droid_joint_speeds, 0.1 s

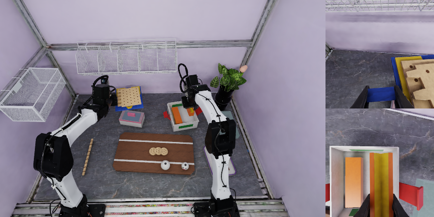R joints 10 126 119 -57 3 -3, 527 -224 133, 44 2 -90, 18 -98 6, 29. L joints -13 106 84 -9 -18 -7, 541 227 207, 87 10 -49, 9 -100 -4, 35. Camera -118 -63 881, 64 -1 -77, -2 -100 -1

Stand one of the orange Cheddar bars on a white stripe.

[0.16, -0.48, -0.53, -0.01, -0.06, -0.17, 1.00, 0.00, 0.00, 0.00, 0.00, 0.00, 0.00, 1.00]
